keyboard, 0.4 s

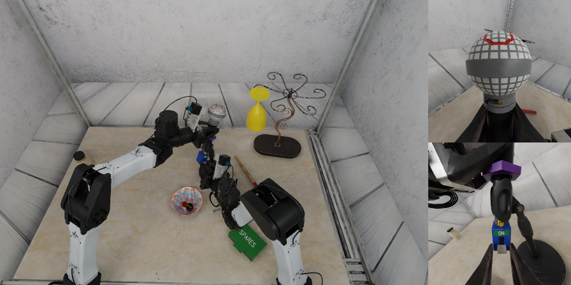R -37 752 551, -44 0 90, 82 41 40, 28. L -8 635 628, 86 17 48, 50 -17 -85, 31. Camera 895, 0 75 66, 100 1 0

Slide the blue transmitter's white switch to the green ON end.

R> a1 r1 x20 L> x15
